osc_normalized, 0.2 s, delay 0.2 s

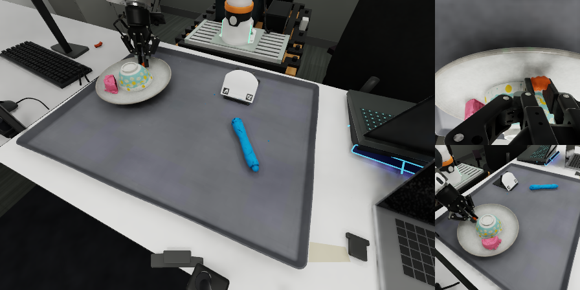R 460 -192 57, 49 19 -85, -30 95 4, 19. Camera 900 303 421, -51 -22 -83, -42 91 2

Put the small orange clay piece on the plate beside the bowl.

[-0.001, 0.002, 0.001, 0.002, 0.004, 0.002, 0.26]
